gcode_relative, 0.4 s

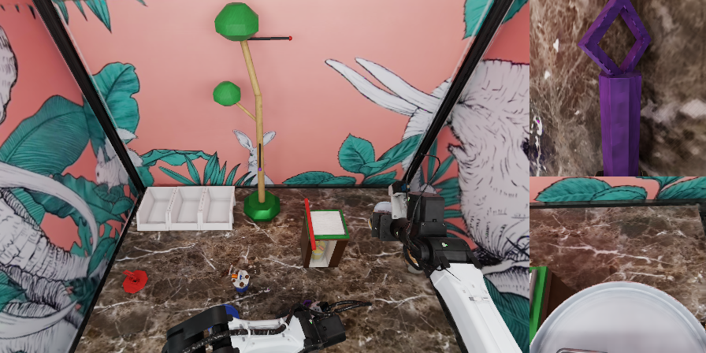R 382 -312 276, 77 -2 -64, -2 -100 1, 74. L 203 -39 25, 54 15 -83, -72 -43 -54, 18. Camera -48 15 882, 70 1 -71, 0 -100 -1

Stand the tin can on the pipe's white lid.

T1 G91 G1 X35.0 Y100.1 Z-8.2 A0.1 B-0.8 C14.1 S33.3
T2 G91 G1 X0.5 Y1.6 Z3.3 A-9.4 B16.3 C-2.4 S13.2
